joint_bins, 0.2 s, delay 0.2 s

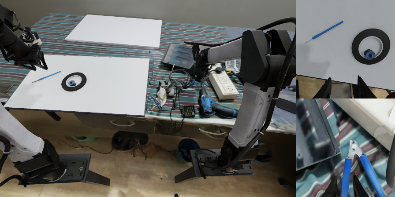R joints 5 118 74 -24 18 46, 456 -322 15, 39 -26 -88, -68 -73 -8, 25. L joints 20 106 99 -73 5 16, 366 429 179, 20 0 -98, 5 -100 1, 40. Camera -82 -1 561, 59 -5 -81, -4 -100 3

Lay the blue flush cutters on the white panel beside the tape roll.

128 128 128 128 128 128 68 128 127 127 129 128 128 112
